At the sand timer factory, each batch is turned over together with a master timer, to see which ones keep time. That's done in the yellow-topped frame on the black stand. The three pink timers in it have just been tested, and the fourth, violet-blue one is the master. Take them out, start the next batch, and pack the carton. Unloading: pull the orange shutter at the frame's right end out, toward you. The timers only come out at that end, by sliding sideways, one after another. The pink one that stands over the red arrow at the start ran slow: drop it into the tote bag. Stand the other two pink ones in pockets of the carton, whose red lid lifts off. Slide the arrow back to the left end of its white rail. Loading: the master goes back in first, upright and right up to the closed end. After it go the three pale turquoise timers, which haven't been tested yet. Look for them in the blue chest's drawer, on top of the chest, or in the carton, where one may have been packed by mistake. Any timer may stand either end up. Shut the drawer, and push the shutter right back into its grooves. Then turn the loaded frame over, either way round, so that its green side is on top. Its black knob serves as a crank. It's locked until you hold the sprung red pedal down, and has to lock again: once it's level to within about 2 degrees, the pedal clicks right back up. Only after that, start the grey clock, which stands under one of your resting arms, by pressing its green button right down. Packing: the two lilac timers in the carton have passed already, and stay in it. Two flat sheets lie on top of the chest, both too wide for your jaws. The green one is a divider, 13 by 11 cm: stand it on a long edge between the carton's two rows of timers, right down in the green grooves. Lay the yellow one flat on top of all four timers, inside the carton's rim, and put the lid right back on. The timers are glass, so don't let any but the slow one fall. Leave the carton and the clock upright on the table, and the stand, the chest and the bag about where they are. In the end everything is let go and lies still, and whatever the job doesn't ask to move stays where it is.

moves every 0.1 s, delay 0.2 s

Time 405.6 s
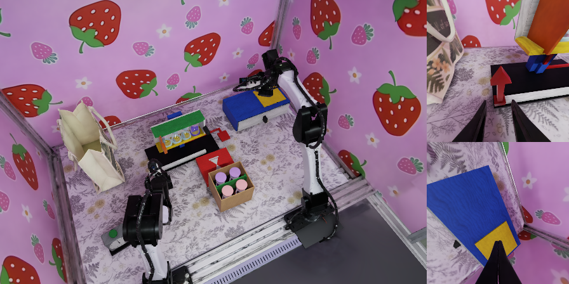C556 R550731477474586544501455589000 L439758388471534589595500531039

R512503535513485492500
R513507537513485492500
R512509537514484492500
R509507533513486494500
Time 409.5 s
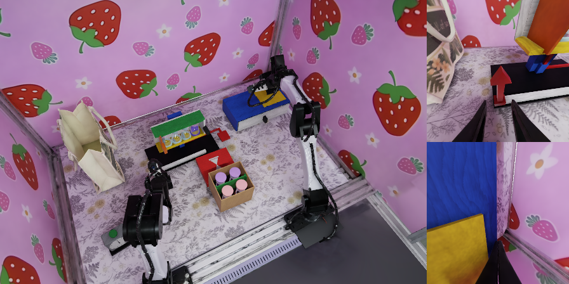C556 R560751503473577557468437570000 L439758388471534589595500531039

R518506465487502494500
R519506464486501493500
R519507462486501493500
R519507463486501493500
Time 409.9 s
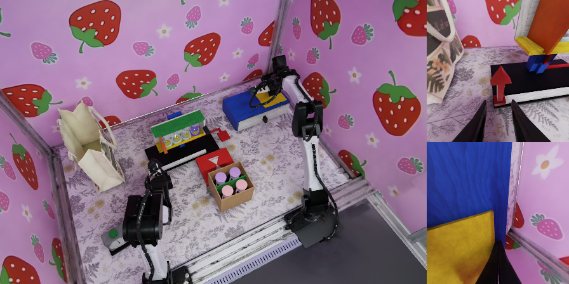C556 R562750498475581553467441573000 L439758388471534589595500531039

R519507463486502493500
R515507472489502494500
R510507479492502496500
R508506484494501497500
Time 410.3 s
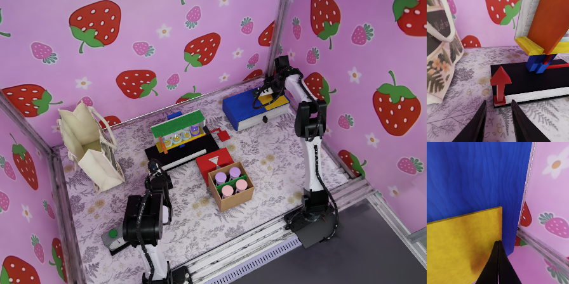C556 R565750492478585547465448578000 L439758388471534589595500531039

R507506486494501497500
R507506487495501497500
R507506487495501497500
R503497493493501497500
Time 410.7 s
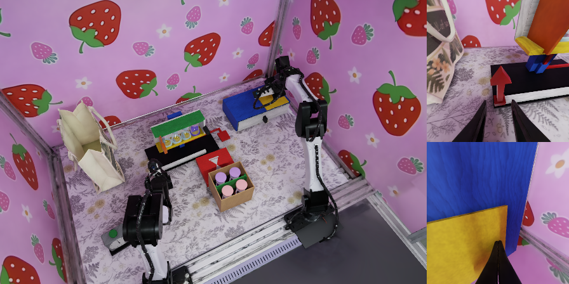C556 R566750490479586546465449579000 L439758388471534589595500531039

R499488499492501497500
R496478507498501499500
R495479507504500501500
R496489497502500502500
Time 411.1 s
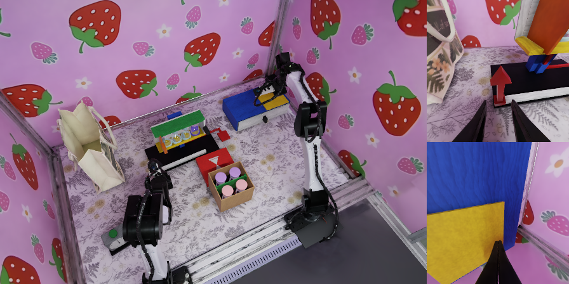C556 R567744491480587545464451580000 L439758388471534589595500531039

R496483498504500503500
R495473504507500503500
R495469507509500503500
R495474508508500503500
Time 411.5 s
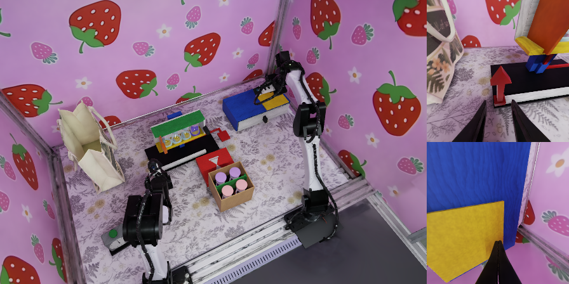C556 R567745489481589542464454581000 L439758388471534589595500531039

R495479508507500503500
R495480508507500503500
R495481508507500503500
R495481507507500503500
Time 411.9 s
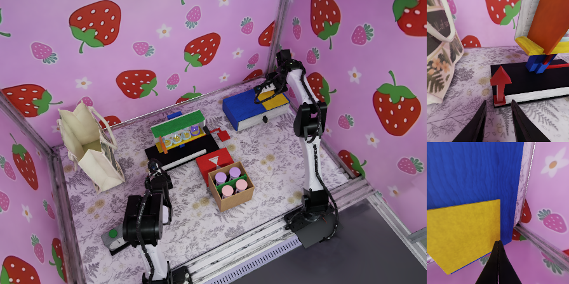C556 R567743489481588543464453580000 L439758388471534589595500531039

R495484506505500503500
R497492503503500502500
R498501501
R499505500
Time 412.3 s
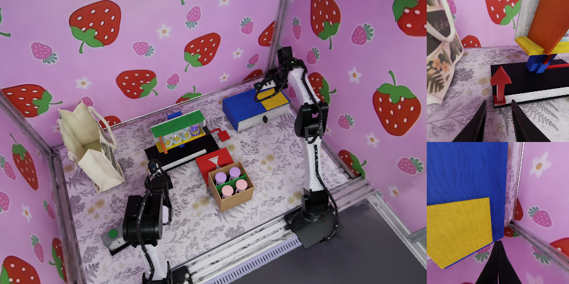C556 R566737491479585549465447577000 L439758388471534589595500531039

R499505498
R499505498
R500503498
hold
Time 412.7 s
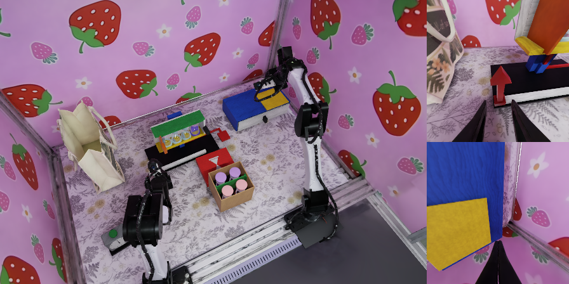C556 R566738492478584549466446577000 L439758388471534589595500531039

hold
hold
hold
hold
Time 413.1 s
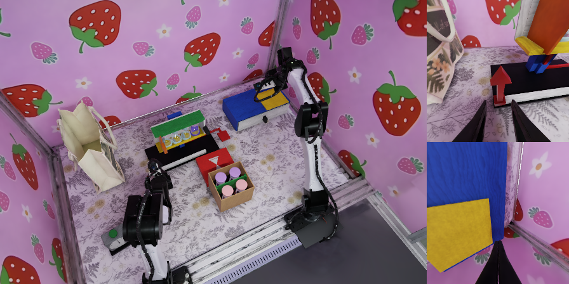C556 R566738491478585549466447577000 L439758388471534589595500531039

hold
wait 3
R497508509503500501500
R494513517505500502500
R492517522507500503500
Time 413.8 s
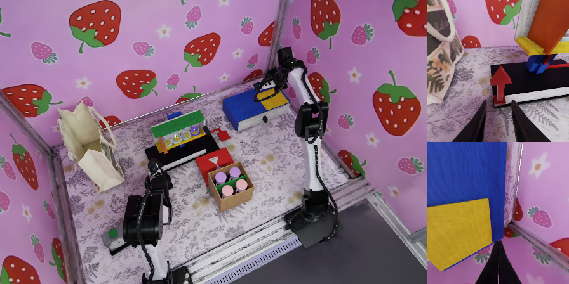C556 R566738491478584549466446577000 L439758388471534589595500531039

R493514521506500503500
R495522515
R496526510
R497533506497500500500
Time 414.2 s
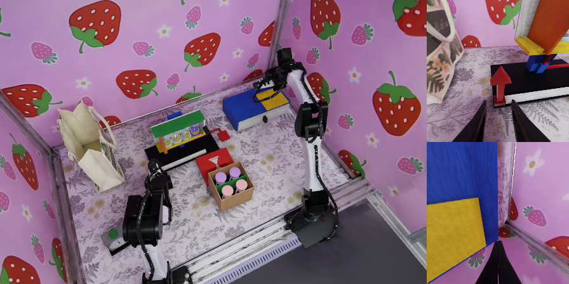C556 R565738496477580555467440573000 L439758388471534589595500531039

R497533504496500500500
R497531504496500500500
R497534504495500499500
R497538503494500499500
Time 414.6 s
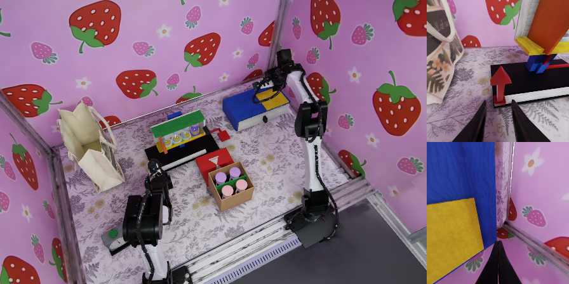C556 R565740497476579556468439572000 L439758388471534589595500531039

R497539502494500499500
R497532502495500499500
R497527502496500500500
R497526502496500500500
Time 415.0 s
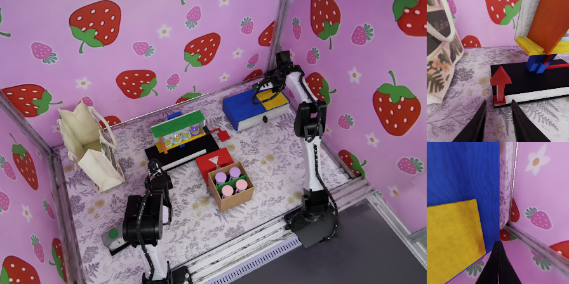C556 R565743497476580555467440573000 L439758388471534589595500531039

R497526501496500500500
R497526501496500499500
R497527501496500499500
R497524500496500499500
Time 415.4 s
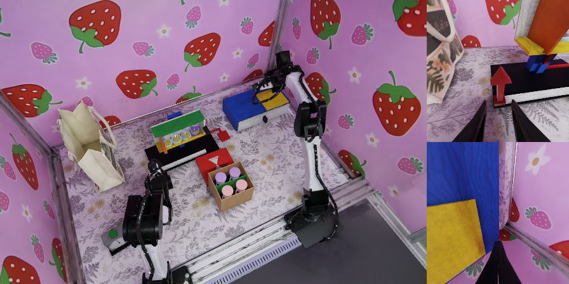C556 R565743498476580555468440573000 L439758388471534589595500531039

R498517500497500500500
R500507500
hold
R501497500
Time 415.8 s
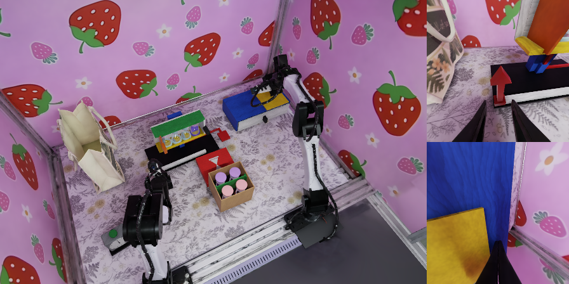C556 R564750498476582552467443575000 L439758388471534589595500531039

R501497500
R501497500
R501497500
R501497500
R501497500
R501497500
R500497500
R500497500
R499498500
R499499501502499500500
R502501495500499499500
R505501488
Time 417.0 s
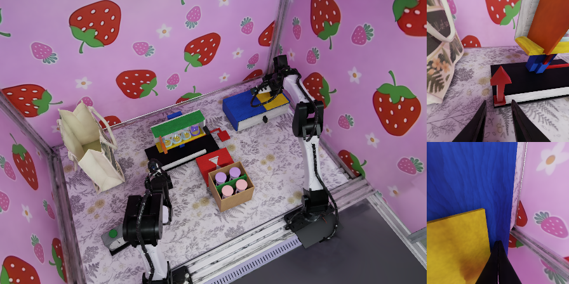C556 R564751498476582552467443575000 L439758388471534589595500531039

R508502482497499498500
R509502478495499497500
R509503477494499497500
R511503477494499497500
